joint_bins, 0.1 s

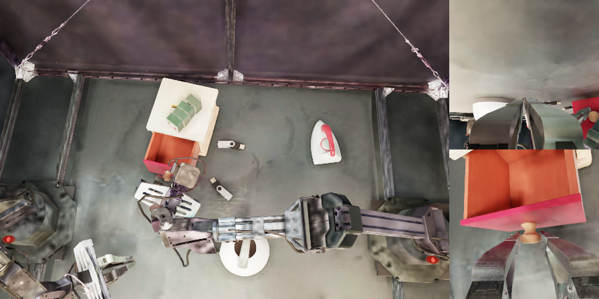R joints 4 55 -40 -51 72 132, 115 143 53, 73 20 -66, -18 -87 -46, 23. L joints -54 -4 58 64 53 49, -94 203 62, 35 -62 -71, 87 49 0, 0. Camera -161 -22 1037, 34 2 -94, 5 -100 0

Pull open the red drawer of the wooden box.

128 128 129 128 128 128 56 128 128 128 128 128 128 0
